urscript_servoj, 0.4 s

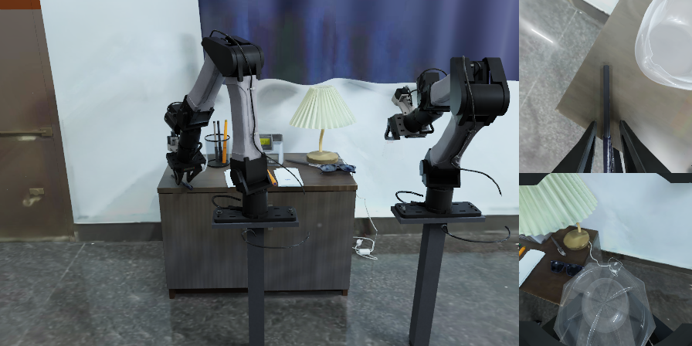R joints -7 49 25 -14 -17 -13, 285 -207 313, 78 21 -59, 26 -97 -1, 60. L joints 39 95 44 -14 4 7, 271 439 190, 35 22 -91, 51 -86 -1, 33. Camera -1026 257 691, 94 -4 -35, -4 -100 -1
servoj([-0.1175, 0.8585, 0.4435, -0.2482, -0.2998, -0.2249]) # right
rq_move(89) # right
servoj([0.6740, 1.6540, 0.7594, -0.2395, 0.0620, 0.1233]) # left
rq_move(164) # left

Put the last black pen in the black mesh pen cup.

rq_move(119) # right
servoj([0.6541, 1.7185, 0.9624, -0.3919, 0.0650, 0.1101]) # left
rq_move(163) # left
